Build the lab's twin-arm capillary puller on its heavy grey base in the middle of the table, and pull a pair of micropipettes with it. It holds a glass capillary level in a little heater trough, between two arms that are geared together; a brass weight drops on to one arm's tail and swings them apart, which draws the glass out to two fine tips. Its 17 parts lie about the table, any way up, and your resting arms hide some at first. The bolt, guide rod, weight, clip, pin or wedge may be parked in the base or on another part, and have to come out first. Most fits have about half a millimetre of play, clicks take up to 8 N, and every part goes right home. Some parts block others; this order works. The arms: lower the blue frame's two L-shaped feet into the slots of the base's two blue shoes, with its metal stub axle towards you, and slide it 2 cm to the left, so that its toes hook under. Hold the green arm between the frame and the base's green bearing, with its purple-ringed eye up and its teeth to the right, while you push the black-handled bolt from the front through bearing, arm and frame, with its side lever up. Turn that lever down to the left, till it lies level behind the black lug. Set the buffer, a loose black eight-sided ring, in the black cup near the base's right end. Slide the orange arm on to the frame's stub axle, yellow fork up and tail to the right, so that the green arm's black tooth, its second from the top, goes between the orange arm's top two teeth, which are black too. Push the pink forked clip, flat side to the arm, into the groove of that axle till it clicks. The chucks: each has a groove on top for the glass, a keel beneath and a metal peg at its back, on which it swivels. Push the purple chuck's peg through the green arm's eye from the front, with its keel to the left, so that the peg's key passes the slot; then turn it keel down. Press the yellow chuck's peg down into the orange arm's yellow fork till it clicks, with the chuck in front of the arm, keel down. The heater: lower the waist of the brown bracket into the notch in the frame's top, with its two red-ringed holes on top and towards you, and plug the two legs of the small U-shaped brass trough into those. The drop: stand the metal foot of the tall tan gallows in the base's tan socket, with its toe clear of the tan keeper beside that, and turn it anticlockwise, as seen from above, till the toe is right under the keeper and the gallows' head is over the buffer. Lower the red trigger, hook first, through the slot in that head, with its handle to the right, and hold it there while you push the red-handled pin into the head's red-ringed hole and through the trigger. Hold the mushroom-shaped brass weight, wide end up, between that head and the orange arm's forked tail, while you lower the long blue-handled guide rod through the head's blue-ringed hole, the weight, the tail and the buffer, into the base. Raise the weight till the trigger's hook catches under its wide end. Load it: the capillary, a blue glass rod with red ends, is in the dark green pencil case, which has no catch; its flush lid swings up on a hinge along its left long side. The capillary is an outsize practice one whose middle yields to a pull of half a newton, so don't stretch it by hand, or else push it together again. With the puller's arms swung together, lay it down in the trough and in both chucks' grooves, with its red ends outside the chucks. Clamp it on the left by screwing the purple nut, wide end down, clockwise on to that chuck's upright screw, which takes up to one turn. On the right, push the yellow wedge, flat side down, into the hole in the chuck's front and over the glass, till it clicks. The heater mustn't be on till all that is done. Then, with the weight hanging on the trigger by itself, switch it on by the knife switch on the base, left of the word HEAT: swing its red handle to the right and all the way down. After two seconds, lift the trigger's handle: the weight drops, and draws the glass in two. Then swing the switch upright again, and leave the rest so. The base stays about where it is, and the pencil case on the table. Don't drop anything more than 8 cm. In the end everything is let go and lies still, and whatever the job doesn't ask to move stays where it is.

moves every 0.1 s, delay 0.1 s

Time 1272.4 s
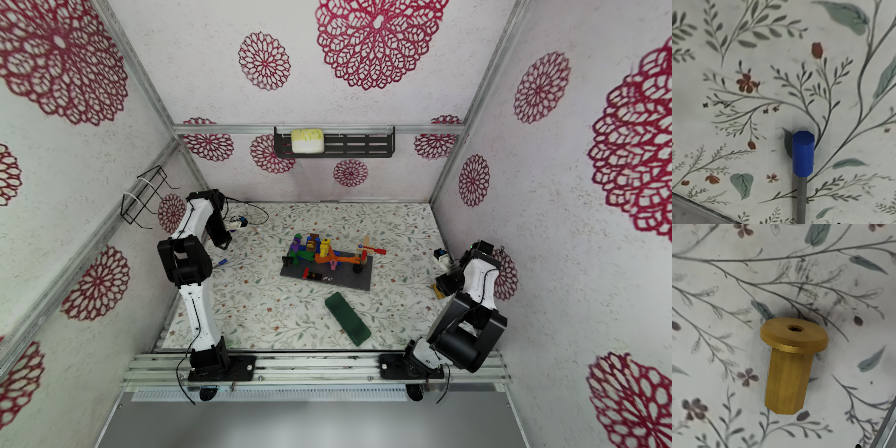C550 R597697339499598520593494535054 L380699385485599494562505421041

R509502492489509503500 L499502486494500500500
R509502492490508503500 L499502486494499501500
R508503492490508503500 L499502486494499501500
R506502493493506502500 L499502486494499500500
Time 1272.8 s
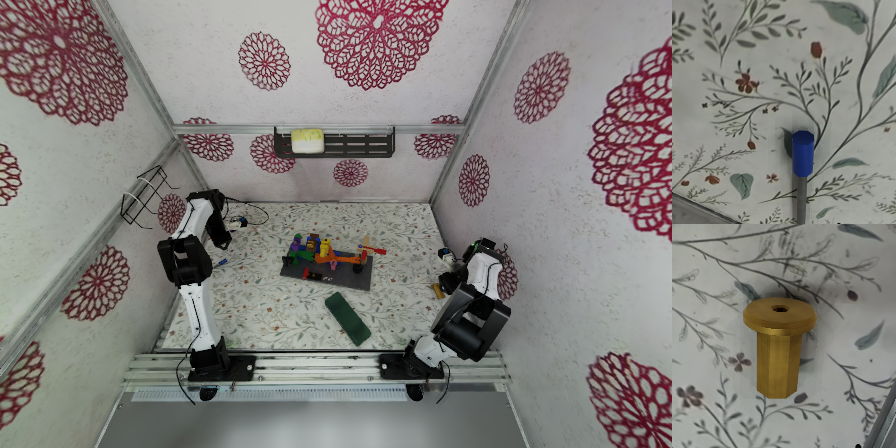C550 R600698339499599513596497529054 L380699384485599494561505421041

R503501494495503502500 L499501487494499500500
R501500496497502501500 L500501487494499500500
R501499497497501501500 L500501487494499500500
R501499498 L499501488495499500500
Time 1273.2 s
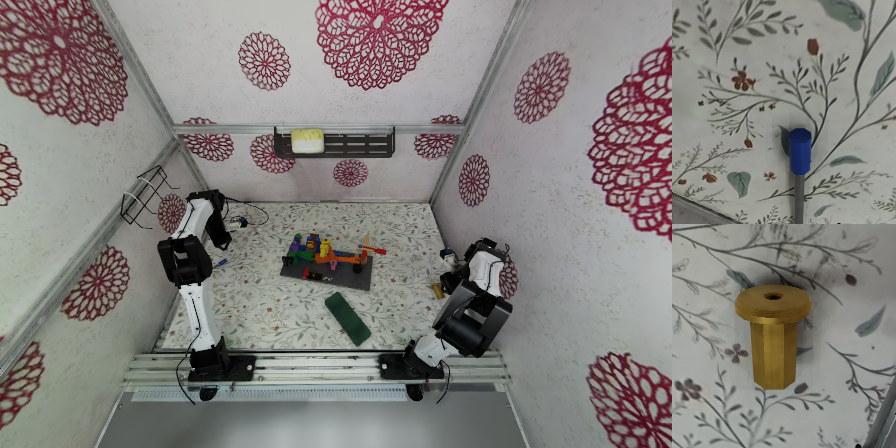C550 R600698338498599510597499525054 L380699384485599493561504421041

R501499498 L499501489495499500500
R501499498 L499501489495499500500
R501499499 L499501489495499500500
L499501490495499500500
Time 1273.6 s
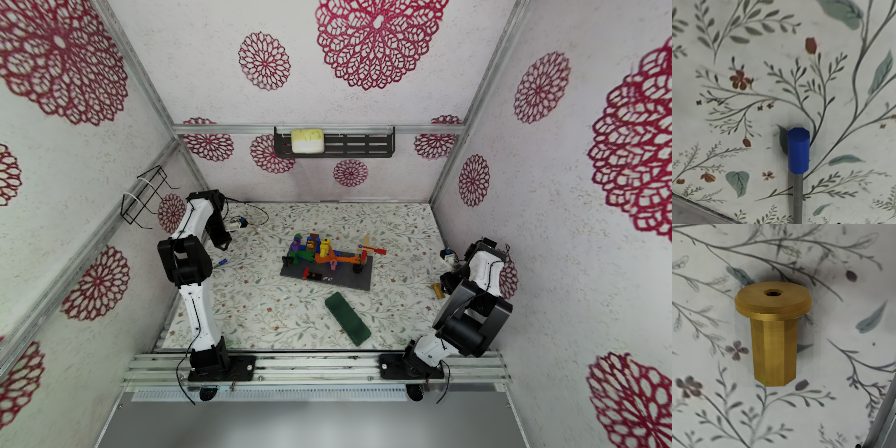C550 R600698337498600509597499525054 L380699384485599493561504421041

L499501490495499500500
L499501491496499500500
L499501493497499501500
L499501493
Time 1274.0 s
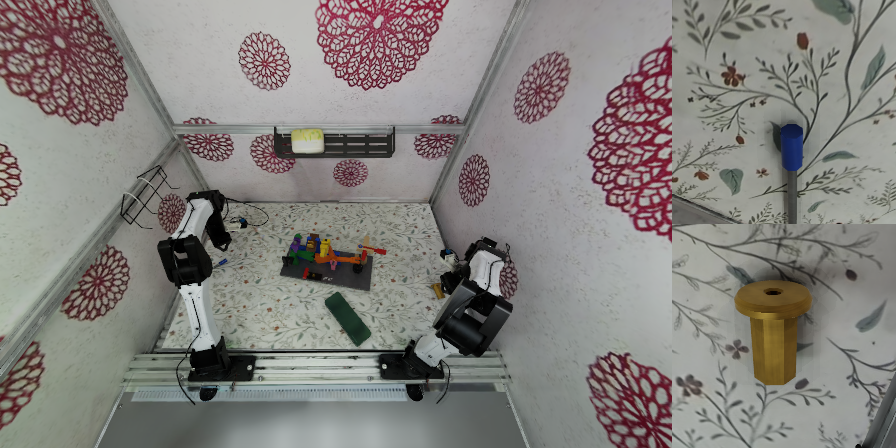C550 R600698337498600509597500525054 L380699383485598491561502421041

L499502493497499501500
L499502493
L499502494
L499502494
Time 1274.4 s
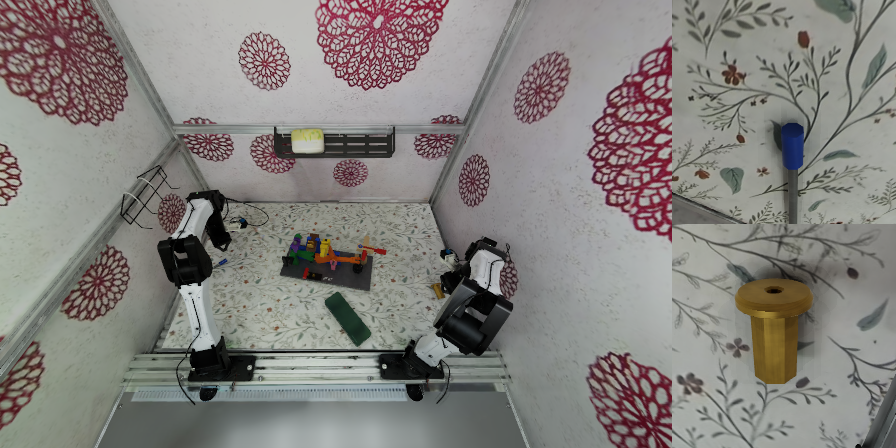C550 R600698337498600508597500525054 L380699383485598491561503421041

L499502494
L499502494
L499502494
L499502494
L500502494
L500502494
L500502494
L500502495
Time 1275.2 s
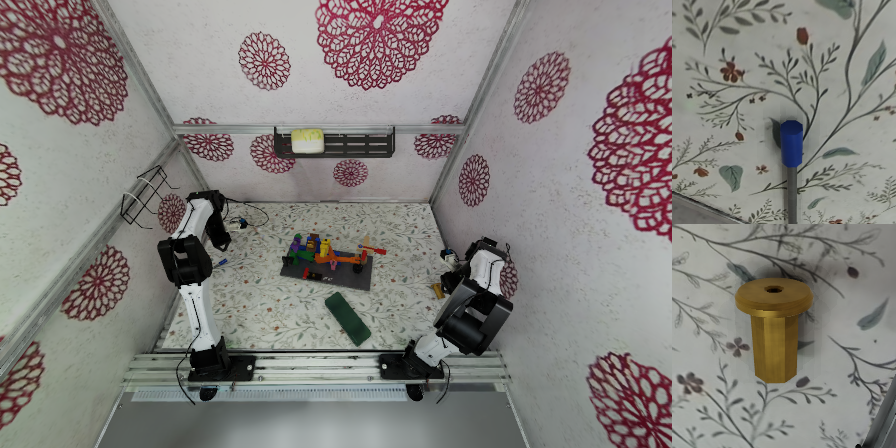C550 R601698337498600508597500525054 L380699382484598491561502421041

L500502495
R500514501501500500495 L500502495
R500527501502500501495 L500502495
R498538501 L500502495
R497540502503499502500 L500502495
R499529505504499501500 L500502495
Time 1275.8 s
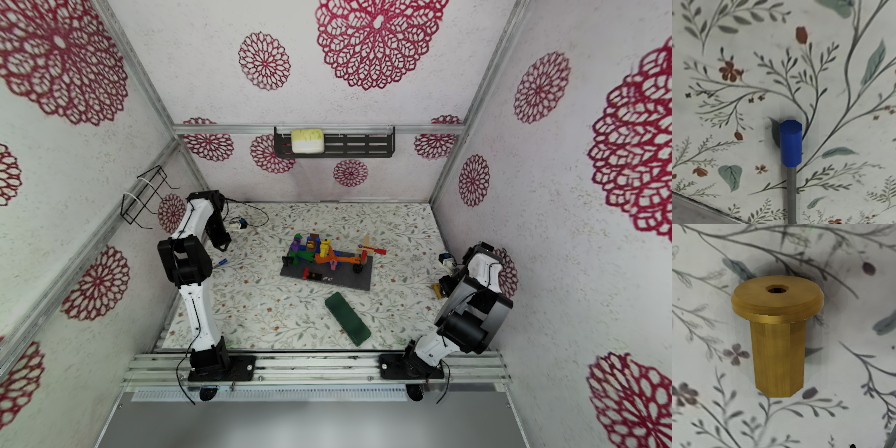C550 R600705336496600506597502524050 L380699382484598490561502421041

R499523508505499500500 L500501496
R499520509505499500500 L500500497
R496519507503498501500 L500500497
R494518505503498501500 L500500497
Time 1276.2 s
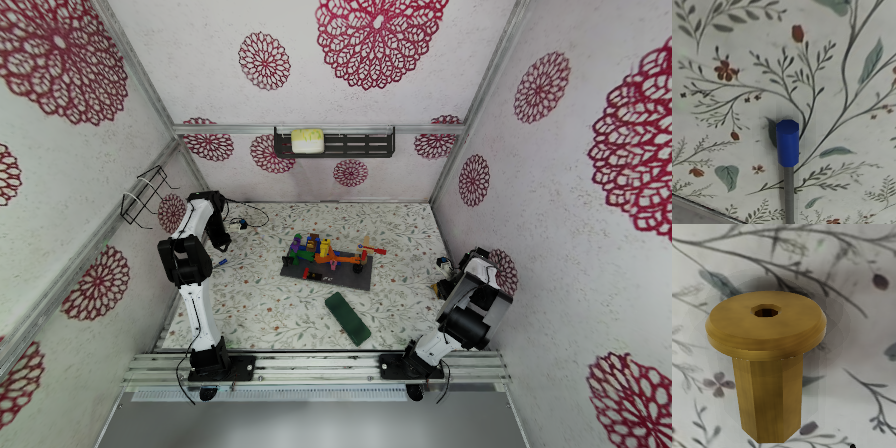C550 R601712337498600508597501524050 L380699382484598490561501421041

R494516505503499501500 L500500498
R494515504 L500500498
R494513504
R493513504
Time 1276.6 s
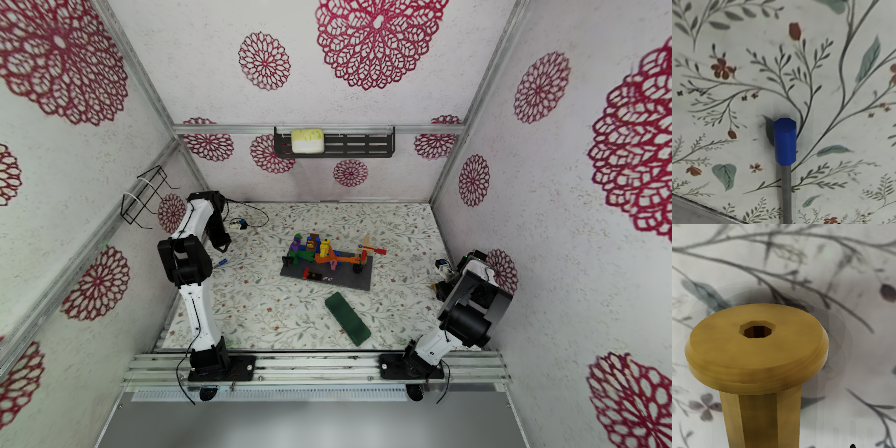C550 R601715337498600509597500524050 L380699381484598489562501421041

R492514503
R492514502501499503500
R491511502501499503500
R491508502501498502500
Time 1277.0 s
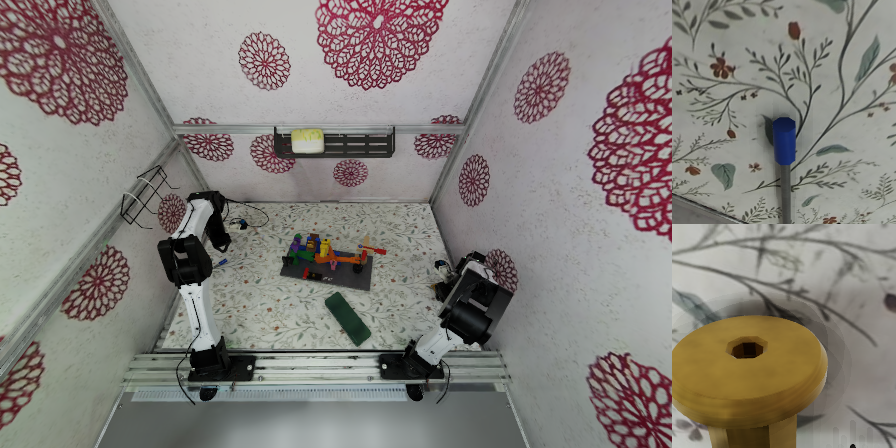C550 R602718338498600509597500524050 L380699381484598489562501421041

R491506502
R491506501501499502500
R491505501501499503500
R490506500501499503500
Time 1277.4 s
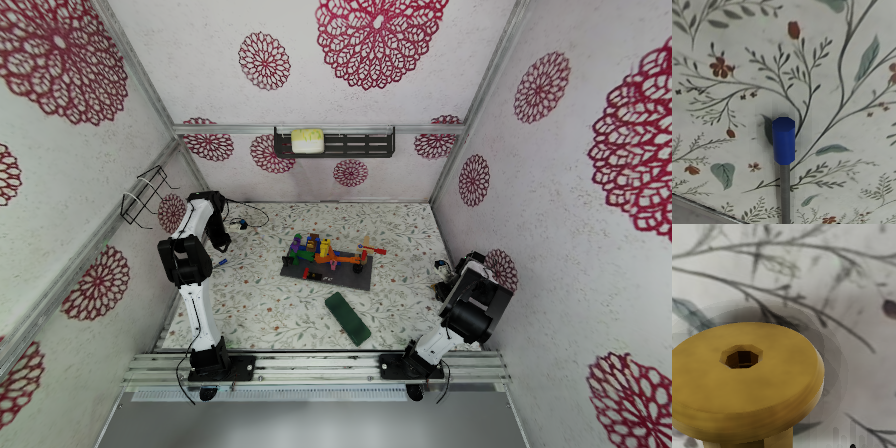C550 R602718338499600509597499524050 L380699381484598489562501421041

R490506500501499503500
R490505500501499503500
R490505500501499503500
R491505500501499503500
R490505500501499503500
R490505500501499503500
R490505500501499503500
R490505500501499503500
R490505500501499503500
R492504501
R495502502
R498500502
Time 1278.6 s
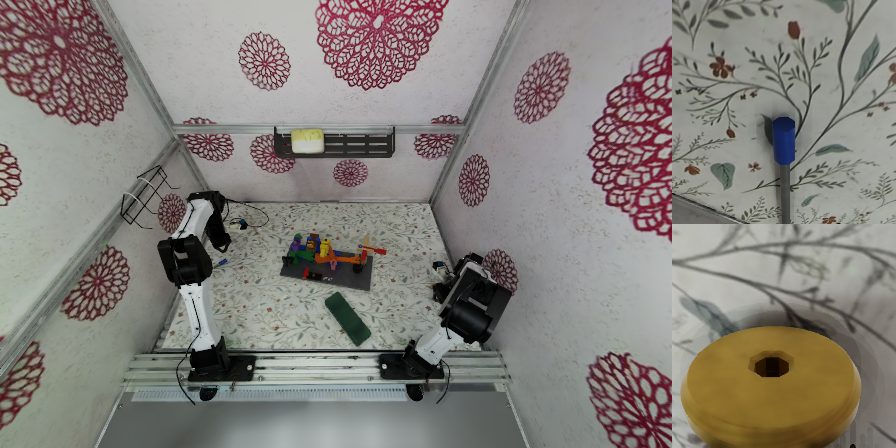C550 R600719338496599509597501525050 L380699381484598489562501421041

hold
hold
R499500500500500500460
R499500500500500500460
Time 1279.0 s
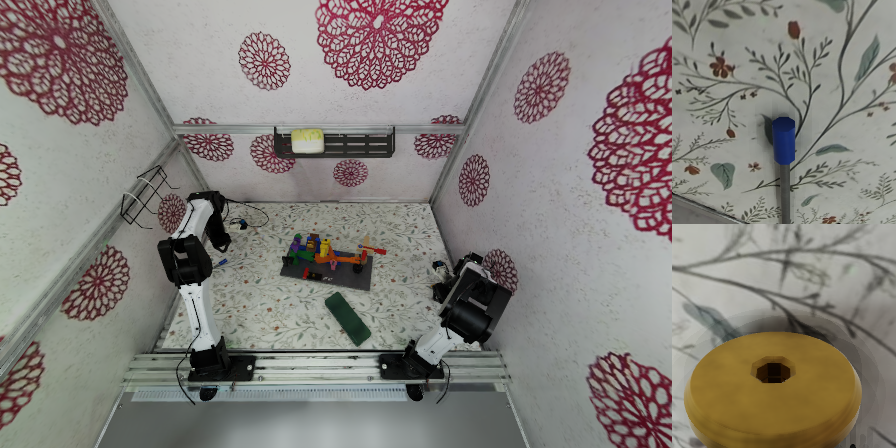C550 R600719338496599510597501525031 L380699381484598489562501421041

R499500500500500500469
R499500500500499500473
R499500500500499500473
R499500500500500500473
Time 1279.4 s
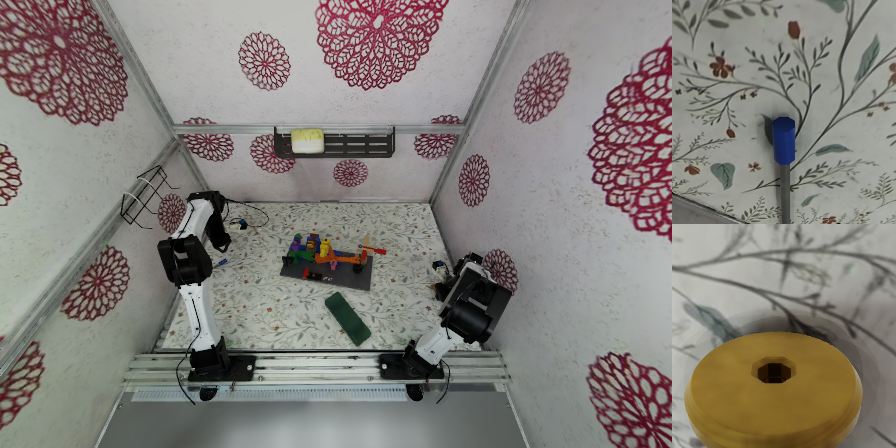C550 R600719338496599510597501524028 L380699381484598489562501421041

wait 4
L498513497500500499495
L496525494500499499495
L494534493
L493527501506499500500
L494512510509499501500
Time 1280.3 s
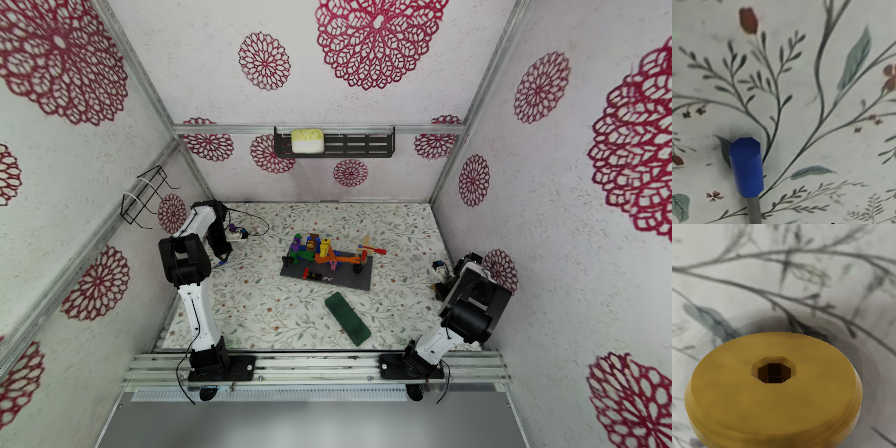C550 R600719338496599510597501524028 L379711375486597480563493423037

L494504514511500502500
L495501515511501502500
L496501510509501502500
L496500510508501501500
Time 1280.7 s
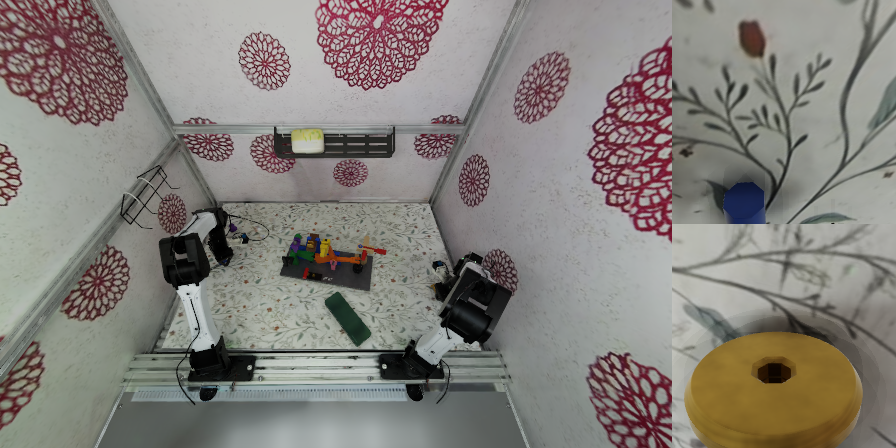C550 R600719338496599510597501524028 L378717375486597482564495424037

L497499508506501501500
L497498509506501501500
L498498508506501501500
L498500507505502500500
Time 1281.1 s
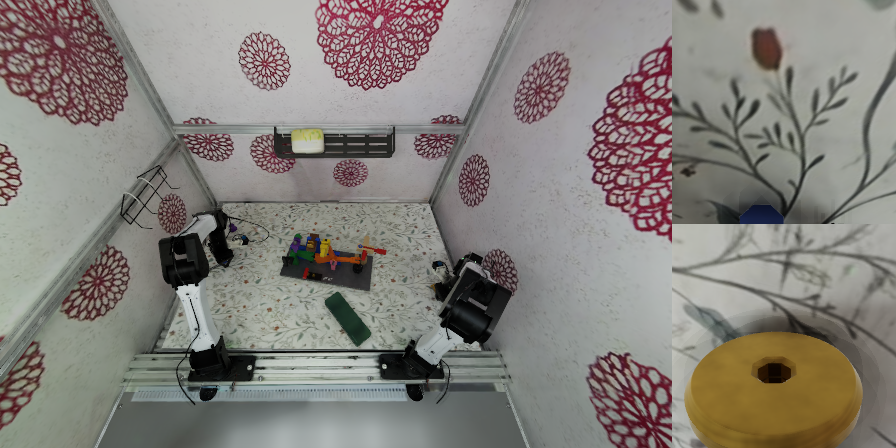C550 R600719338496599510597501524028 L377720375485598484565497424037

L497500507505502500500
L497502506504502500500
L497502506504501500500
L497501507504501500500
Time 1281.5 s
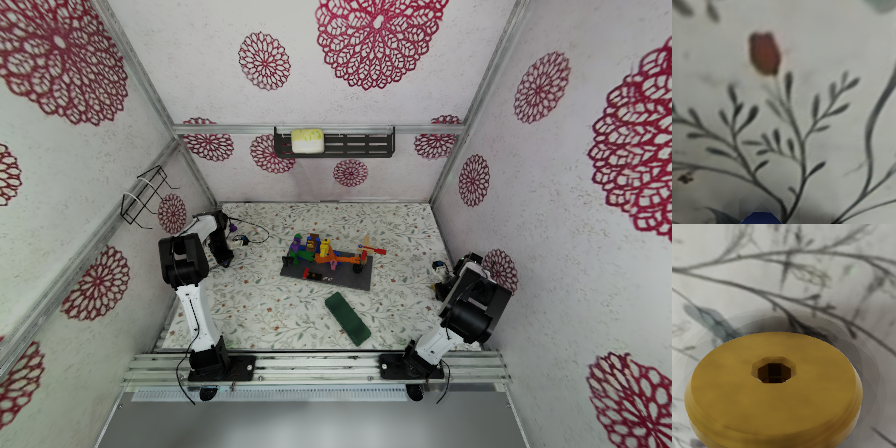C550 R600719338496599510597501524028 L377720375485598484564498423037

L497501506504501500500
L497501506504501500500
L497501507504501500500
L497501506504501500500
L497501506504501500500
L497501507504501500500
L498501504502501500500
L499501501501500500500
L500501499
L500501497500499500500
L500501497
L501501497
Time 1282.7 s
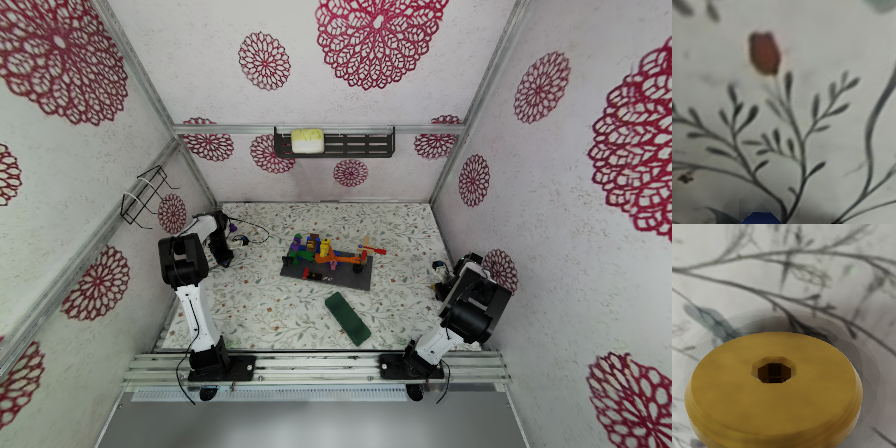C550 R600719338496599510597501524028 L377720375485598485564498423037

L501501497
L501501497
L501501497
L501501497
L501501497
L501501497
L500499497
L500498497
L500497500501500500500
L499497503502501500500
L499496503
L499496505503501499500
L498496507504501499500
L498496507504501500500
L498496507504501500500
L498496507504501500500
L498496507504501500500
L498496507504501500500
L498496507504501500500
L498496507503501500500
L498496506503501500500
L500496504
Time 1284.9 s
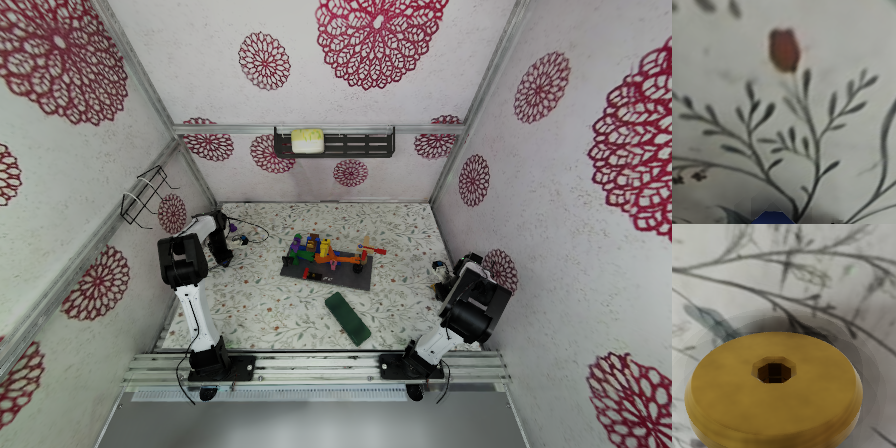C550 R600719338496599510597501524028 L376720376485598486564499423037

L501496503
L502496503
L502496503
L502496503
L502496503
L502496503
L502496503
L502496503
L502496503
L501496502
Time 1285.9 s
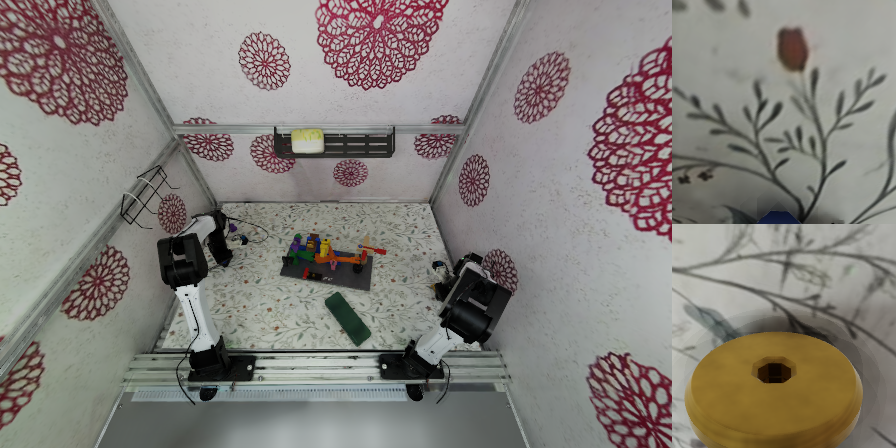C550 R600719338496599510597501524028 L376720376485598487564500423037

L501496502
L501496502
L502496502
L502496502
L501496501
L501496501
L501496501
L501496501
L501496501
L501497501
L501498501
hold
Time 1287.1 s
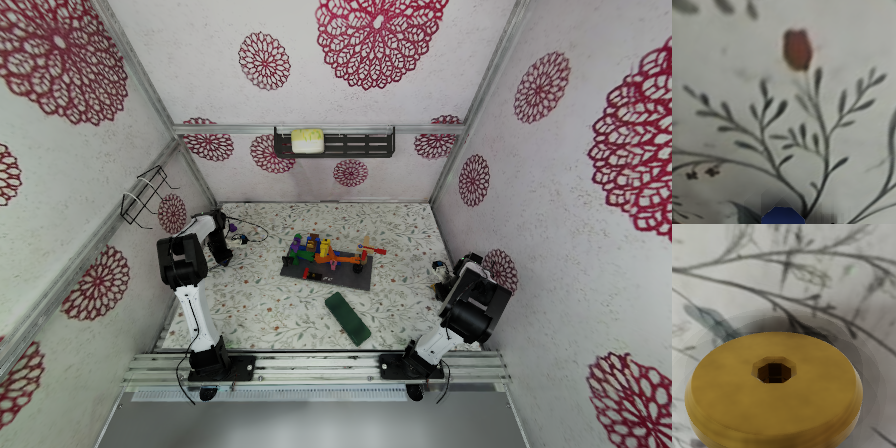C550 R600719338496599510597501524028 L376720377485598488564501423037

hold
L501498501
L501498501
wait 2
L501500498
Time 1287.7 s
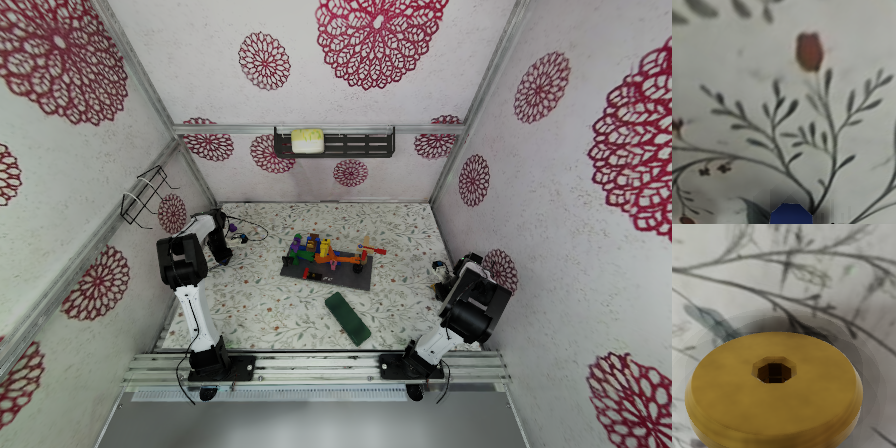C550 R600719338496599510597501524028 L376719377485598489564501423037

hold
hold
hold
hold
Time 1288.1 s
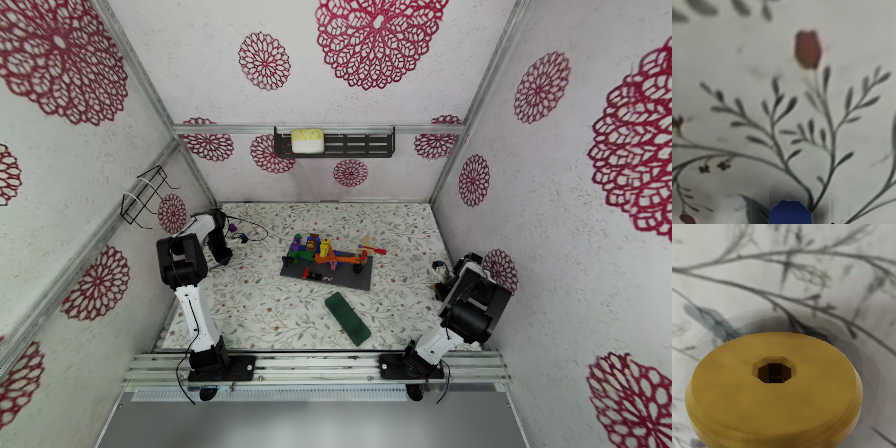C550 R600719338496599510597501524028 L376719377485598489564501423037

hold
hold
hold
L501503499
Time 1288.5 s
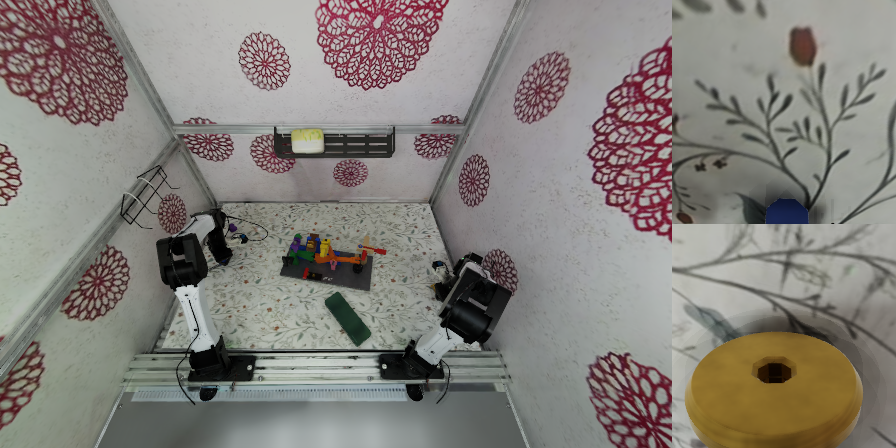C550 R600719338496599510597501524028 L376719377485598488564501423037

L501504499500501500500
L502505498
L503506498500502500500
L502506498
L501505498
L500503499
L500503499
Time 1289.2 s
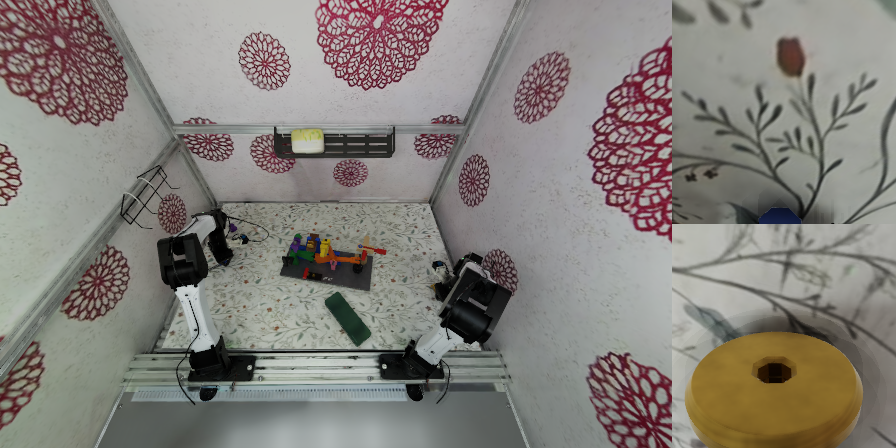C550 R600719338496599510597501524028 L376720377485598488563500423037

L500503499
L500503499
L500503499
L500503499
L500502499
hold
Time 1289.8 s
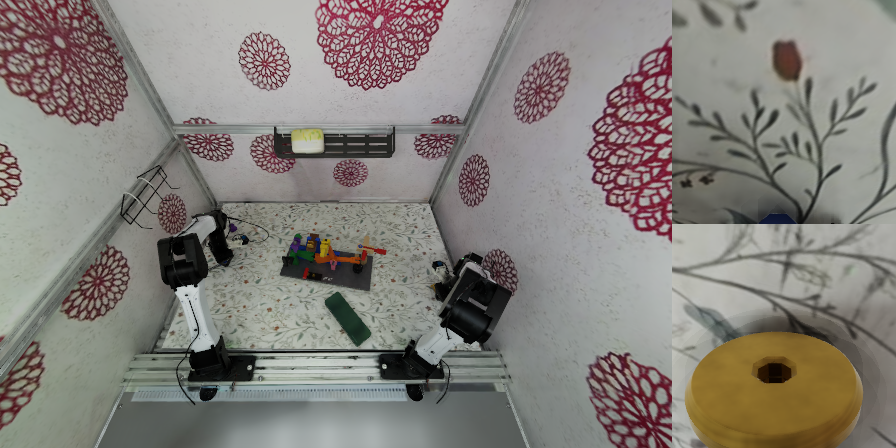C550 R600719338496599510597501524028 L376720376485598488563500422037

hold
hold
L500500500500500500464
L500500500500500500464
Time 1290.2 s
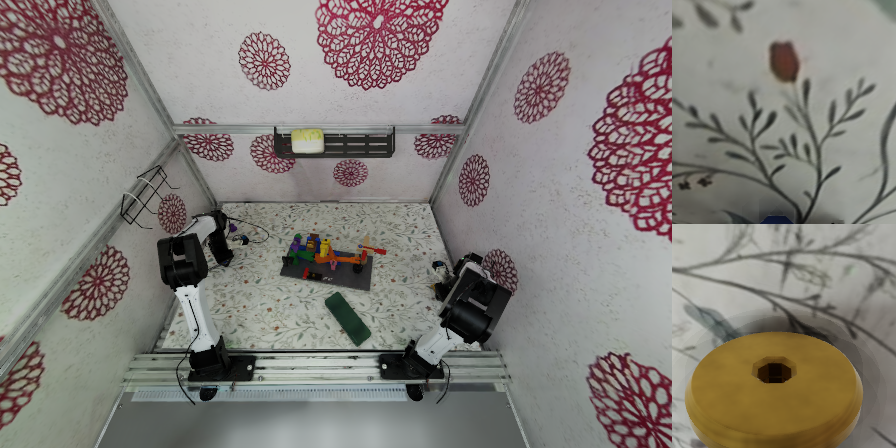C550 R600719338496599510597501524028 L376720377485598489563501422027

L500500499500500500485
L500500499499500500487
L500500499499500500487
L500500499499500501487
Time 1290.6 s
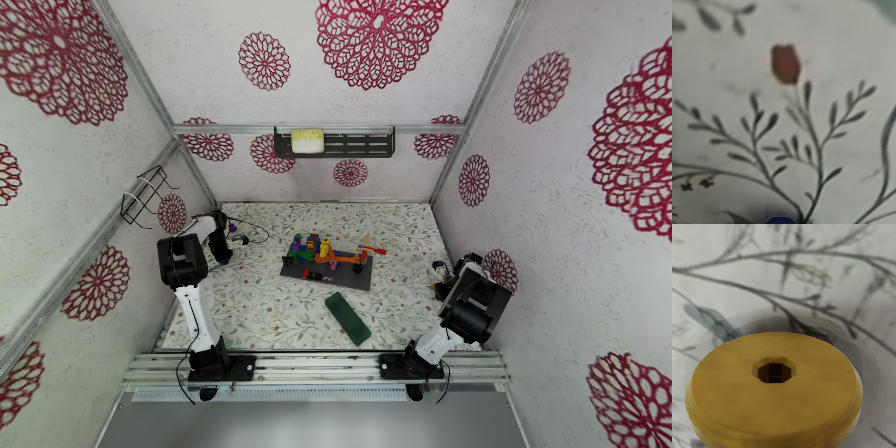C550 R600719338496599510597501524028 L377720377485598489562501422015

hold
hold
hold
L499500498
L498500498
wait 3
R500488500 L505490502
R499476500 L511481506
R488473499502498495490 L515473509
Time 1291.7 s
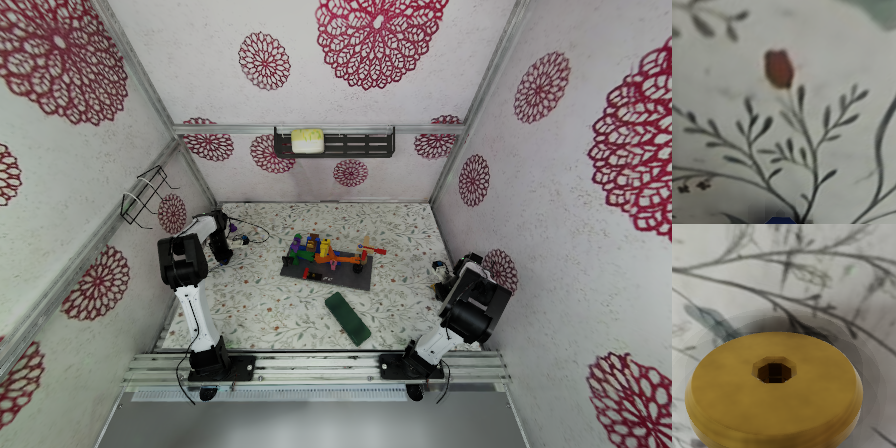C550 R599719338495599510597502524028 L377720377485598489562501421015

R480469498504497489490 L516470509
R473472498508497483490 L513477501499497499490
R471479495508498480490 L509485493498496498490
R475485494508501480490 L507489490499496498490
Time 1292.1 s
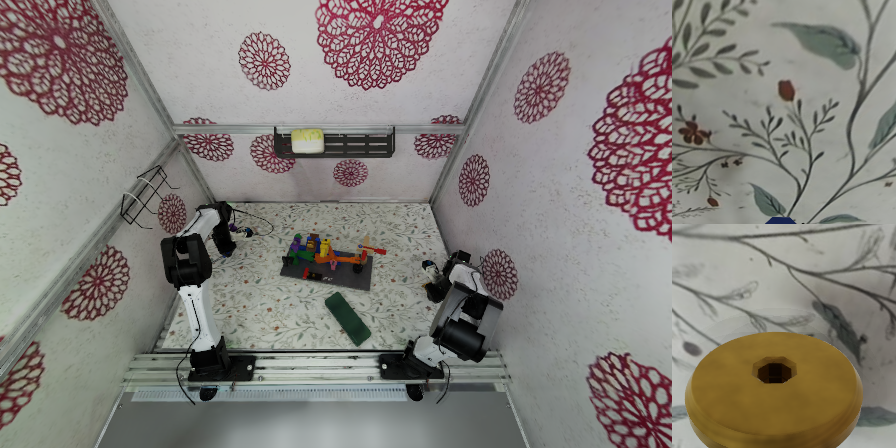C550 R587714335499599512595497532028 L382712381484598491560503420015

R479485498511503479490 L508485491501497499490
R483481502515504478490 L509482490503497499490
R485479505517505479490 L509482490503497499490
R484477506520507480490 L515479488504496498490
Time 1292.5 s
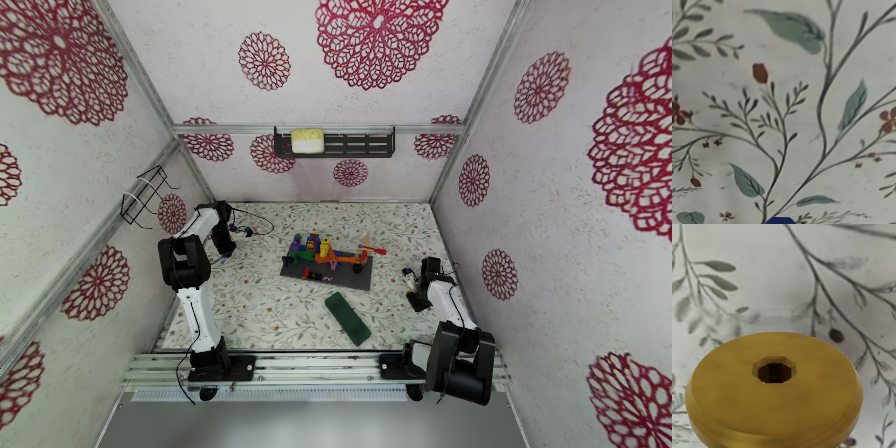C550 R573713329512598517590482539028 L384708378485598492562503422015

R483476505521508482490 L519476486506495497490
R486477505521509484490 L520477485506495497490
R489475505522511486490 L522473486508495496490
R491474506523512487490 L524471487509494495490
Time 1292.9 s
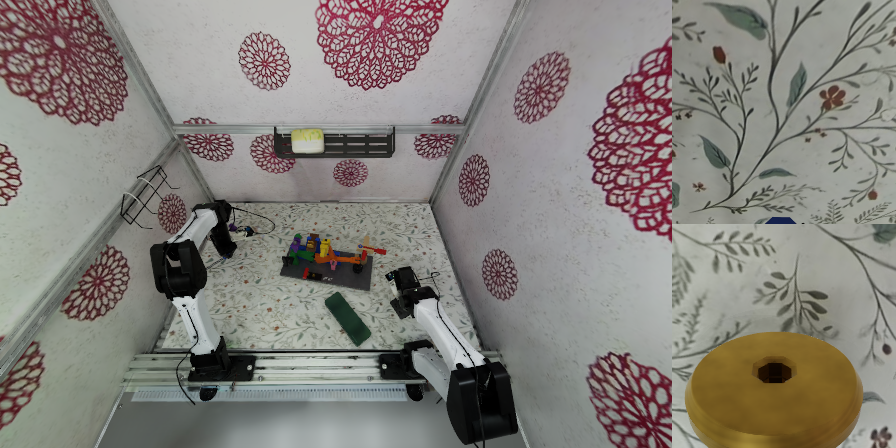C550 R560711327522592532584466541028 L390699373487599497564506423015

R490473506525512488490 L527470485509494495490
R498475510523512490490 L521478490507495495490
R499474511524513492490 L522479489506495495490
R497472512526512493490 L524480487505494494490
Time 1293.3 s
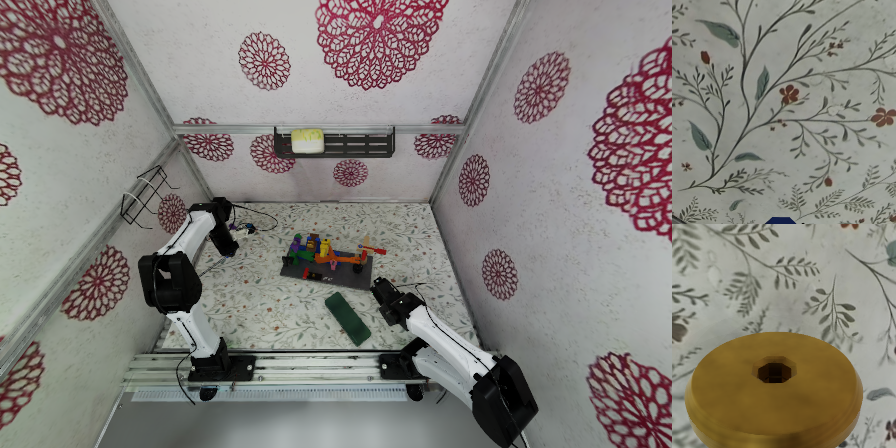C550 R553709324527587542582456537028 L397690369490599507566511426015

R489470512529509493490 L529477482506493493490
R494472514526510495490 L523480487505494494490
R495469517528511497490 L525478487506494493490
R492466518530510498490 L527480488505494492490
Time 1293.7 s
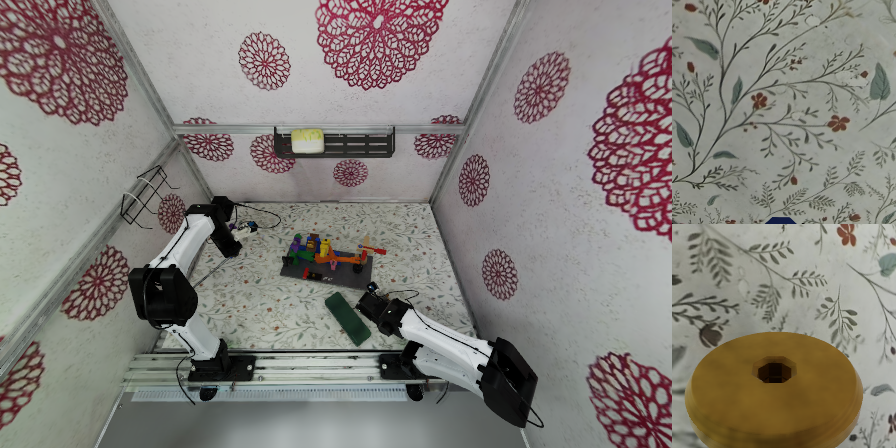C550 R548708322531580551580449531028 L405682364495599513569513429015

R485463518532507499490 L531478485505494491490
R487464520529507500490 L526482488504495492490
R486461523531507503490 L528482488504495491490
R484460523532506504490 L530483488504494490490
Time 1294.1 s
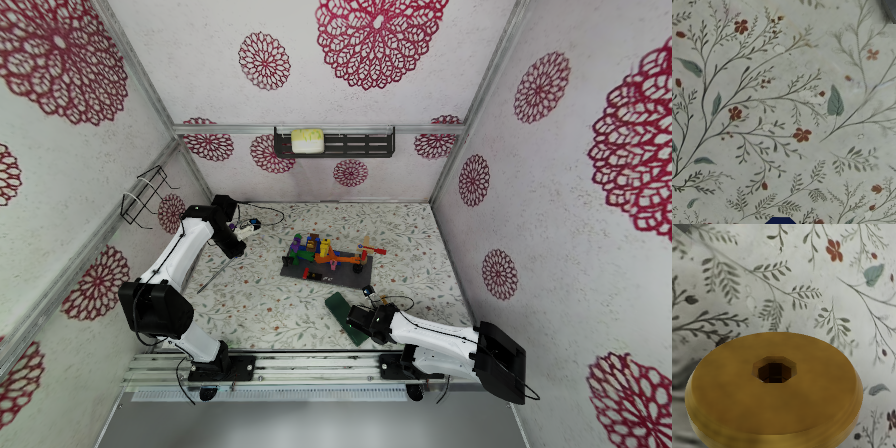C550 R543706321533573560580445524028 L413675360501598519572513431015

R480460522534503504490 L535481487505494489490
R484462522530503504490 L529484491504495491490
R484461523531503506490 L530484492504494490490
R482460524531502507490 L533484493503494488490
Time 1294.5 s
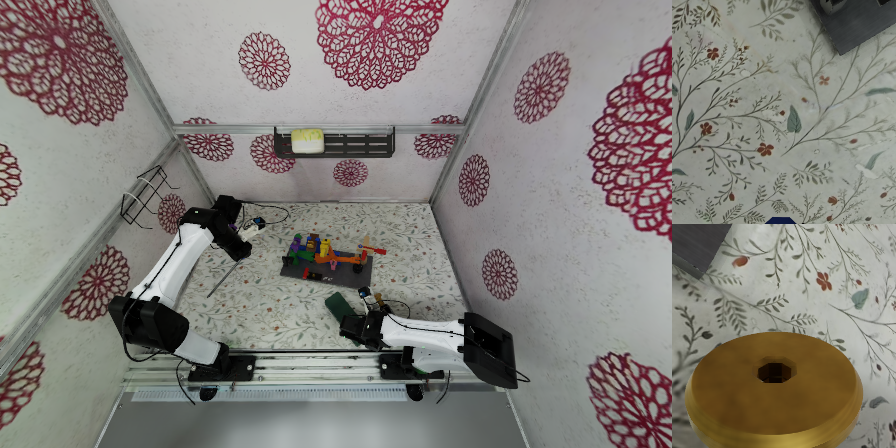C550 R539704322531565569582445515028 L423669355508597523574510434015

R477460524533500508490 L538481493504494487490
R480462523530500507490 L532483495504495488490
R478462524530500509490 L534482497504495487490
R477461525531500511490 L537482499505494486490
